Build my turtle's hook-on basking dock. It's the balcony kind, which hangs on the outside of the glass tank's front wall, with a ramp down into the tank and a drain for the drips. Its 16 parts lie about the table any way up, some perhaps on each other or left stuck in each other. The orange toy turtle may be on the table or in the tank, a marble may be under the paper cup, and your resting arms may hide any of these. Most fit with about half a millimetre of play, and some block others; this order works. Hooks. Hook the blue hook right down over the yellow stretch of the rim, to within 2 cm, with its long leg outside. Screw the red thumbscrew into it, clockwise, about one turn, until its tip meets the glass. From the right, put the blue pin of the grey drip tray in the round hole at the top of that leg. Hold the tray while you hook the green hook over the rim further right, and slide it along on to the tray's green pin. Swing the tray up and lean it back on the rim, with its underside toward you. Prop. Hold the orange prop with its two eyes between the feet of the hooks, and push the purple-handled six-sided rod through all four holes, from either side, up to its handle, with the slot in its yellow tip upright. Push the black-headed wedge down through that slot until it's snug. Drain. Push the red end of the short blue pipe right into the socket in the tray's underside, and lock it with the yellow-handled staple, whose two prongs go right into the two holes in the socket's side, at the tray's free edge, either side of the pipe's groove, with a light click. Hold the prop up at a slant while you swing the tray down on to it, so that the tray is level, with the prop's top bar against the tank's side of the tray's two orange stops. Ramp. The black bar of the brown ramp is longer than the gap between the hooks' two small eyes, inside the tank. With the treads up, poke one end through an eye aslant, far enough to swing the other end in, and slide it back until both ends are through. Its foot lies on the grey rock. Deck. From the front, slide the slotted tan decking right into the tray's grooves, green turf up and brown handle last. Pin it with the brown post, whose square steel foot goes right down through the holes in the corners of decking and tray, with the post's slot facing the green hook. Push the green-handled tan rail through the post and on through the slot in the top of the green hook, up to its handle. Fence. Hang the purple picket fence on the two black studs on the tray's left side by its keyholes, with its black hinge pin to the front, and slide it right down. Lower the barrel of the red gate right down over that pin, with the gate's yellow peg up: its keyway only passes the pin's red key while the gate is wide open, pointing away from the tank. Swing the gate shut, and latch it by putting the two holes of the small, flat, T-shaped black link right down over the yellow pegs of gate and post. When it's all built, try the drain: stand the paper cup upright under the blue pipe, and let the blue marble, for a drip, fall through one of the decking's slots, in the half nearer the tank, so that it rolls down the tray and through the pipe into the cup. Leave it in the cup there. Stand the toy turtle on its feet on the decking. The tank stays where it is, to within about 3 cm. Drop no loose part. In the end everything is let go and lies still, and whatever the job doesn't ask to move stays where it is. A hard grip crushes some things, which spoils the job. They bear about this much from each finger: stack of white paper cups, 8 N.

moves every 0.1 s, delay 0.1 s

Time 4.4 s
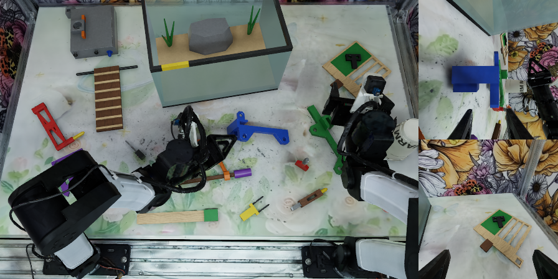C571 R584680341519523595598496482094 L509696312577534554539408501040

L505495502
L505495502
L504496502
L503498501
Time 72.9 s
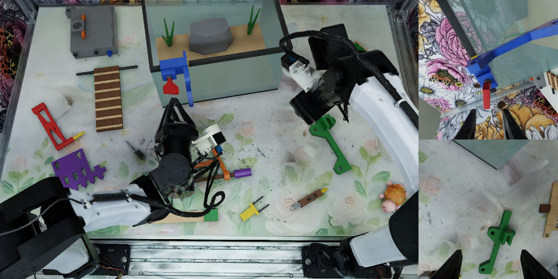C571 R557681330500597522579487560067 L475665324489501599456590495031

R532535490483513501500
R522528488485509501500
R516525488486507502500
R513523488487506502500
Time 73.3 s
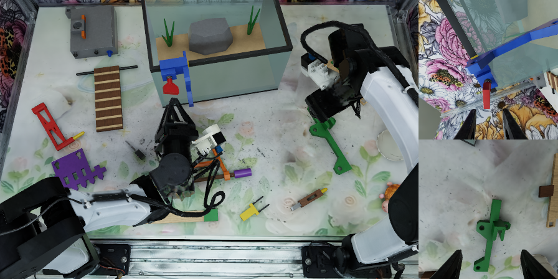C571 R566686331501599515585491551067 L475665324489501599456590495031

R512523488487506502500
R512521489488506502500
R510519489488505502500
R508517489489505502500
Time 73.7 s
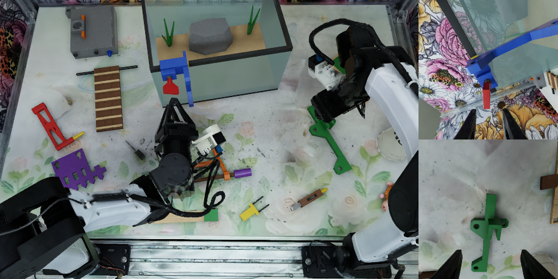C571 R570690330501599510588494547067 L475665324489501599456590495031

R507516490490504502500
R506514491490504502500
R506513491490504502500
R504513491491504502500
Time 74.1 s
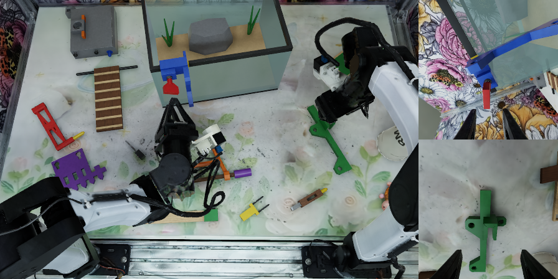C571 R573692330501600507589496545067 L475665324489501599456590495031

R502511490492503501500
R499510490492502501500
R499510490492502501500
R499510490492502501500
R499510490492501501500
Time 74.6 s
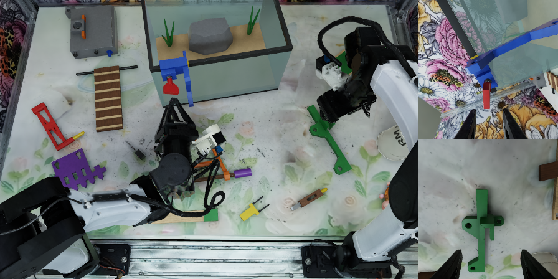C571 R574693330501600506590497543067 L475665324489501599456590495031

R499508491493501501500
R499504494496501501500
R499500497
hold
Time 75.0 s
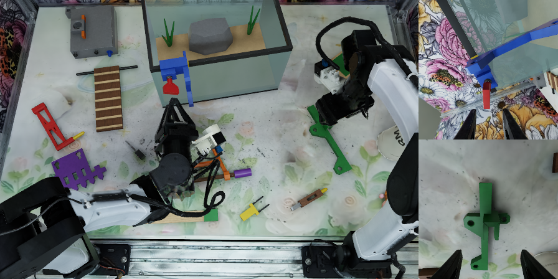C571 R574695328500600500590500543067 L475665324489501599456590495031

hold
hold
hold
R501510500500500500484
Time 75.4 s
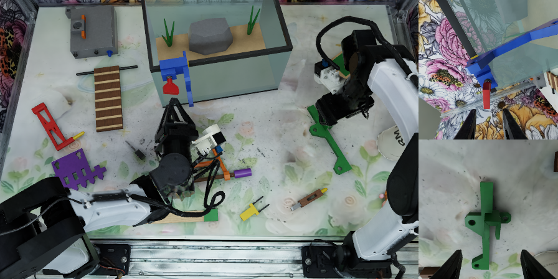C571 R573695328500600500591500542067 L475665324489501599456590495031

R501518500500500500484
R502524500500500500491
R501522499
R501520500
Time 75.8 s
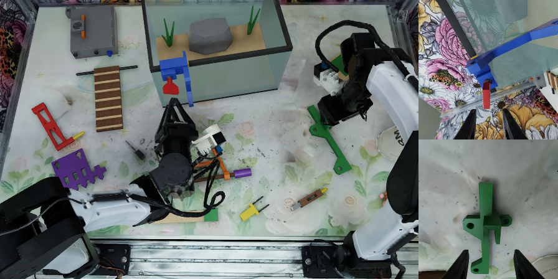C571 R574699327499600499591501542052 L475665324489501599456590494031

R501517501
R501518500
R501518499
R500515499
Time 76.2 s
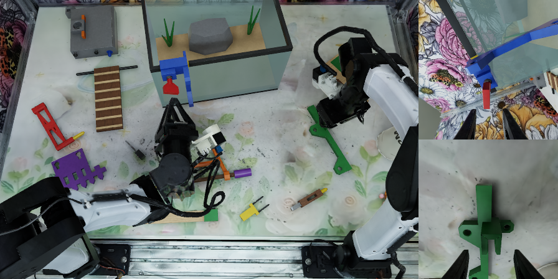C571 R574702328499600500591501542052 L475665324489501599456590494031

R500514499
R500514499
R500516498
R500514498
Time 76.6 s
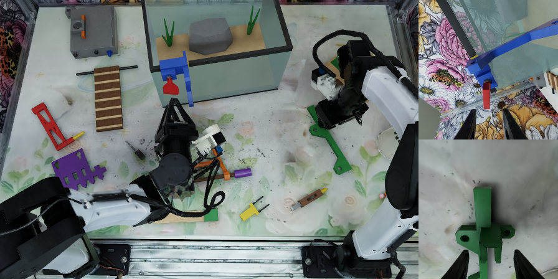C571 R574704328499600501591500542052 L475665324489501599456590494031

R500511498
R500508498
R500507497
R500507497
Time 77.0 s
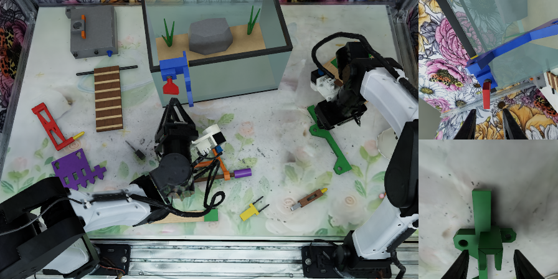C571 R574706328499600501591500542052 L475665324489501599456590494031

R500506497
R500504499
R500502500
hold
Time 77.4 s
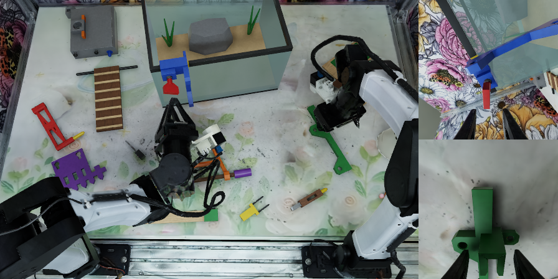C571 R574707328499600500591501542052 L475665324489501599456590494031

hold
hold
R500500499499500500460
R500500499499500500460
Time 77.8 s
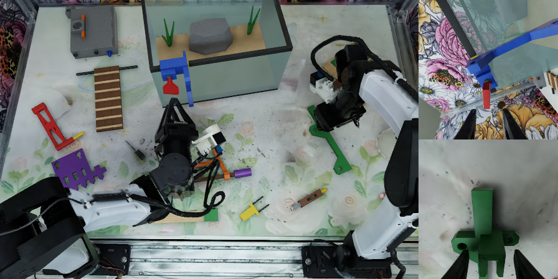C571 R574707328499600500591500542033 L475665324489501599456590494031

R500500499499500500468
R500500499499500500479
R500500499499500500479
R500500500499500500479
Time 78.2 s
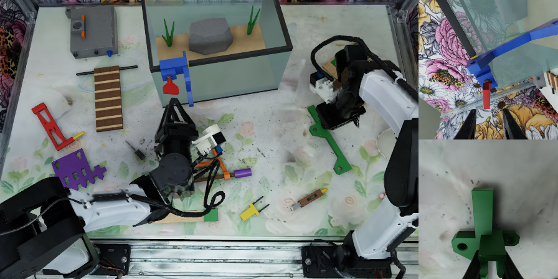C571 R574707328499600500591501542023 L475665324489501599456590494032

R500490499
R500480499
R500466499
R500453500
R500460500
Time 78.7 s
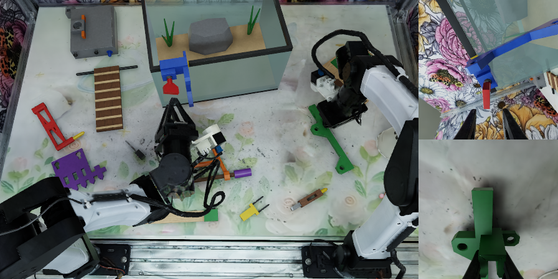C571 R574702328499600497591502542023 L475665324489501599456590494032

R500471497
R500482495
R500485497
R500485500504500500490
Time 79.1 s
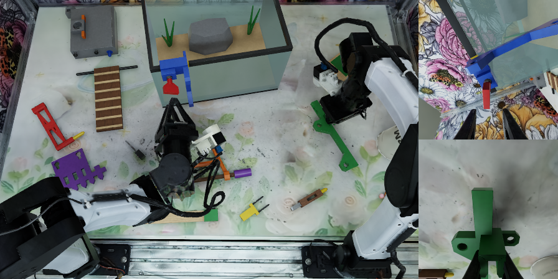C571 R574698327499600495591503542023 L475665324489501599456590494032

R500485502505500500490
R500487502505500500490
R500491502503500500490
R500497501
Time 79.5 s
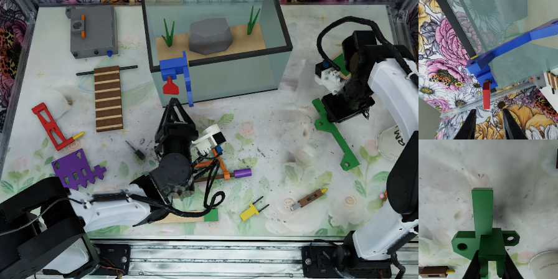C571 R574695327499600499591501542023 L475665324489501599456590494032

hold
hold
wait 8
R490490500505497504490 L504496498502501493500
R480479499510494508490 L507492497503503486500
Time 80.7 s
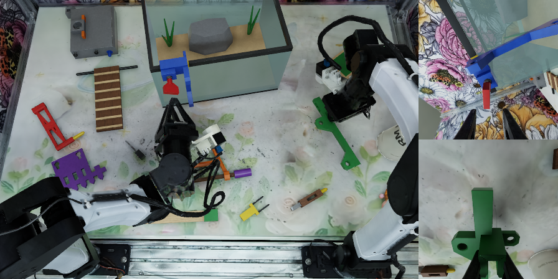C571 R574694327499600499591501542023 L475665324489501599456590495032

R481478499511495508490 L507492497503503486500
R476471498514493511490 L508488496504503482500
R471471497514491512490 L510485496505504479500
R476481497510492510490 L509487497505504482500
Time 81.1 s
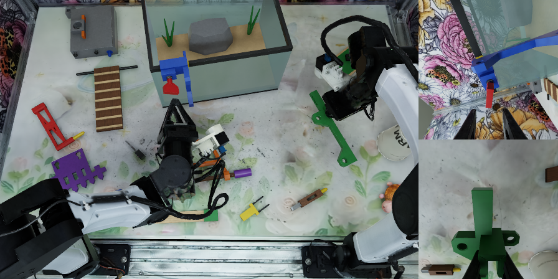C571 R569686328491599512589503546023 L476664323491500600469595497032

R473477497512491511490 L510484497505504480505
R470474498514490513490 L511481497506505477505
R476480498511491510490 L510482497505504480500
R472474499514490512490 L512480497506505477500
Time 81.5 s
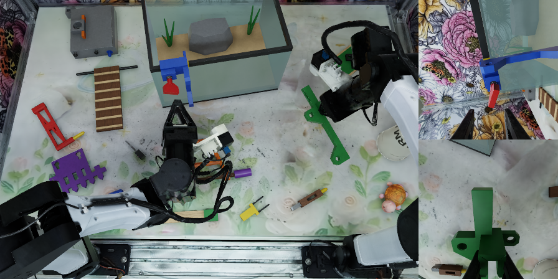C571 R562678326480596522584505553023 L478662321494499600484599500036

R470472499515489513490 L513478497506506475500
R465468498517487514490 L515476496507507472500
R463462498519485515490 L515474496507507470500
R462462500520484516490 L516473496507507469500
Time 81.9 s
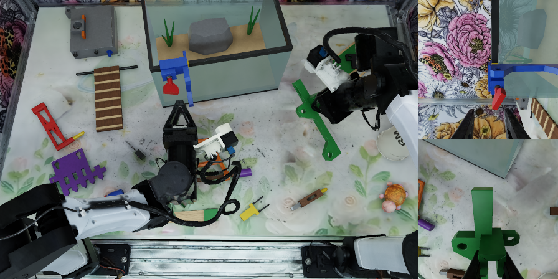C571 R554669326468589532578506562023 L481660320498497600504600503036

R462463500520484516490 L516473495507507468500
R462463500519483515490 L515473495507508468500
R462461500520483515490 L515473495506508468500
R462460500520483515490 L514474495506508469500
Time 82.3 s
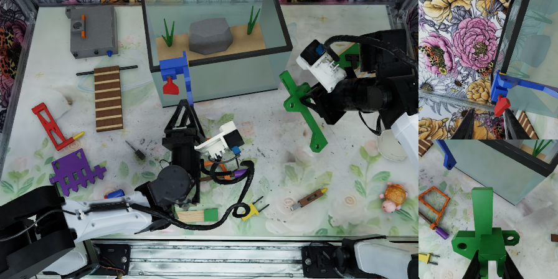C571 R544659325452578540568504573023 L484656319502493600529595506036

R463458500521483515490 L515473495506508468500
R463458499521482515490 L514473495506509469500
R463457498522481515490 L515474495505509469500
R463457498522481515490 L515474495505509469500
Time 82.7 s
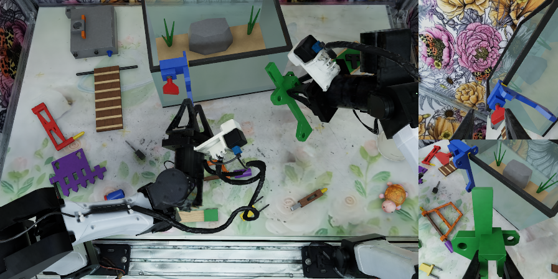C571 R535648325438564544556498583023 L488652317506490599553584505036

R463455497523481515490 L515474494505510469500
R464454497523481514490 L515474494505510469500
R465453496523481514490 L515475494504510470500
R465452496523481514490 L515475494504510470500
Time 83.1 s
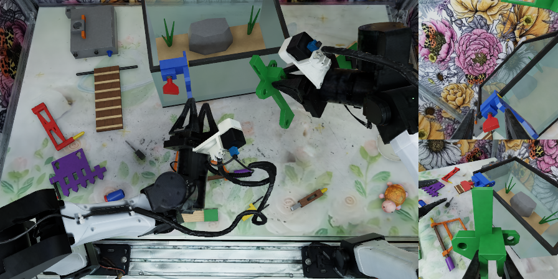C571 R526639325424550542543490590023 L491647315510486598574567502036

R465449496524480514490 L515476494503510471500
R466447496525480514490 L515477494503510471500
R466447497525480514490 L516478494503511471500
R475461498520485510490 L513483496503509479500
